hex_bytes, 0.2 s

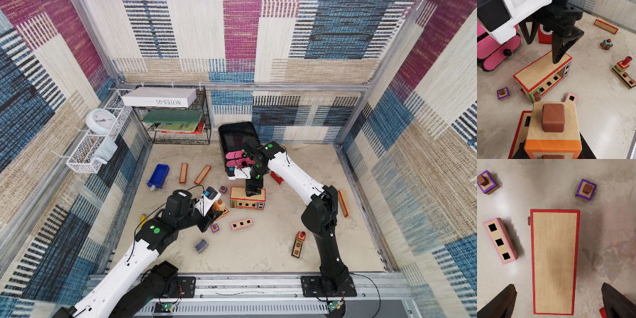R 51 759 459, -27 96 0, 6 1 100, 85. L -74 702 322, 67 55 49, 63 -7 -78, 31. Camera 911, 1 78 63, 100 -1 0

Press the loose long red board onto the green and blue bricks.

8437C37DA75778D4B80B789C60175CA466A56C5FFF
